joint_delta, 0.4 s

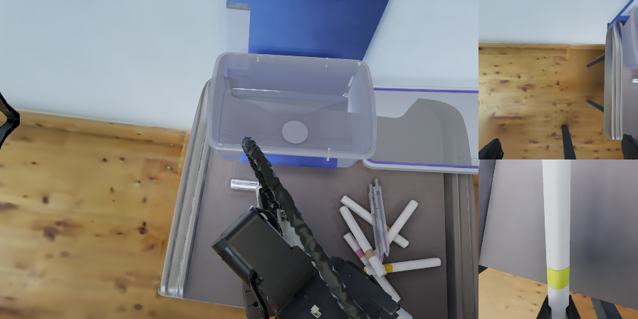R joints 50 72 48 -52 7 36, 171 -58 102, 24 10 -96, 23 -97 -4, 11. L joints 13 77 98 -84 7 12, 274 273 316, 46 -2 -89, -1 -100 2, 93. Camera 102 -16 704, 36 3 -93, 8 -100 0

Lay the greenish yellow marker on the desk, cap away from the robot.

R621693493658540756489
